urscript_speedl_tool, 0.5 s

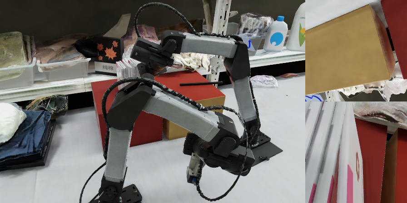R -28 404 890, -31 61 73, 86 -13 48, 13. L 137 519 609, -9 48 87, -97 -25 4, 44. Camera 687, 0 52 86, 100 0 0

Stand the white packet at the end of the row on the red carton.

speedl(in_tool([-0.009, 0.003, -0.082, 0.00, 0.00, 0.02]), a=5) # right
rq_move(221) # right
speedl(in_tool([0.000, 0.000, 0.000, 0.00, 0.00, 0.00]), a=5) # left
rq_move(132) # left
